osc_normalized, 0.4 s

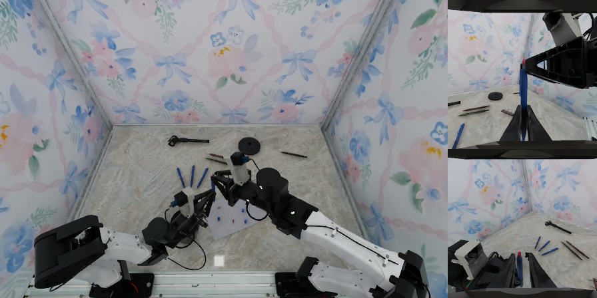R 237 -8 309, 55 81 -20, 78 -59 -22, 23. L 216 10 243, 69 -68 25, -72 -66 20, 9. Camera -126 -18 888, 63 -1 -78, -1 -100 1

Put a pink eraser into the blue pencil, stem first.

[-0.035, -0.060, 0.009, -0.016, -0.003, 0.026, 0.48, -0.002, 0.000, 0.001, 0.000, 0.000, 0.000, 0.86]
